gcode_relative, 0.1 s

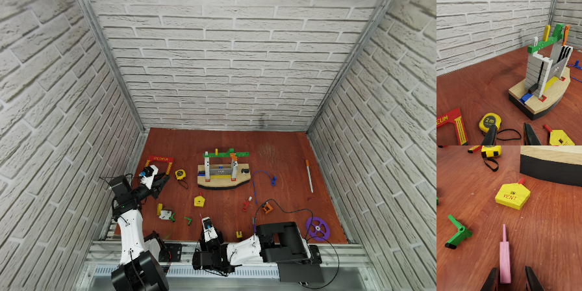R 103 100 22, 81 34 -48, 37 -93 -2, 27. L 267 287 209, 75 -63 -22, -64 -77 0, 26. Camera -107 56 915, 62 -1 -79, 1 -100 2

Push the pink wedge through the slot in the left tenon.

T1 G91 G1 X1.5 Y1.2 Z-1.0 A0.0 B0.0 C0.2 S26.1
